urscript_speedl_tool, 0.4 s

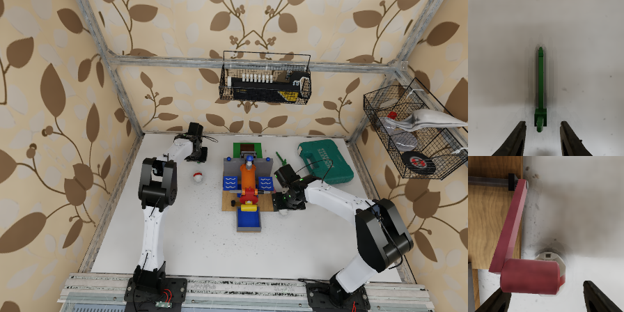R 216 824 427, -1 97 26, 100 0 7, 74. L -160 836 681, 2 90 43, 100 1 -7, 38. Camera 879, 1 77 64, 100 -1 0

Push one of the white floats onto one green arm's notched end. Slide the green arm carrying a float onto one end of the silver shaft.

speedl(in_tool([-0.007, -0.001, 0.024, 0.00, -0.03, -0.03]), a=5) # right
rq_move(53) # right
speedl(in_tool([-0.001, -0.001, 0.004, 0.00, 0.01, 0.00]), a=5) # left
rq_move(152) # left
